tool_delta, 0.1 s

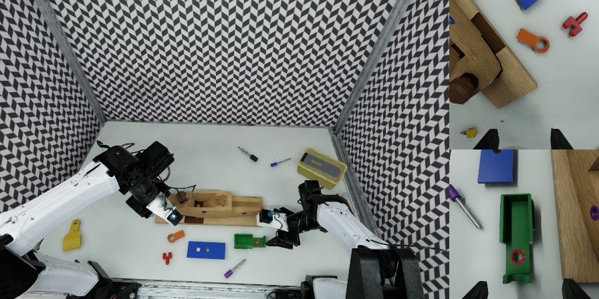R 149 747 284, -65 76 2, 5 2 100, 63. L -195 645 324, 6 99 10, -61 12 -79, 45. Camera 817, 1 76 65, 100 -1 0

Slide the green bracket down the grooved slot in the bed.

R507495508501507498501 L502489494514503495499
